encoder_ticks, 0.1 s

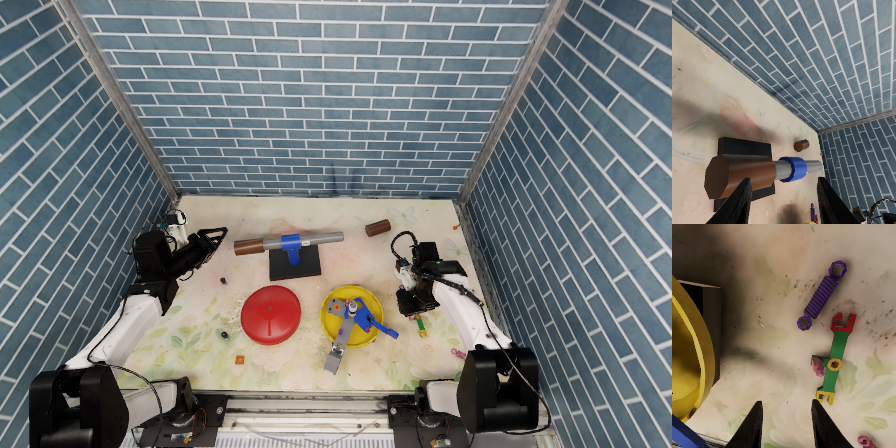R joints 4 77 54 -60 -6 -13, 236 -273 95, 11 11 -99, 30 -95 -8, 34. L joints 6 69 41 11 34 -50, 381 246 231, 83 -48 -27, -5 -54 84, 46. Camera -108 -59 899, 63 -1 -78, 0 -100 2
2089,2926,2663,1365,1978,1897,34,2114,2838,2512,2168,2439,1477,46

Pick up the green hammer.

2073,2974,2679,1350,2022,1918,34,2114,2838,2512,2168,2439,1477,46
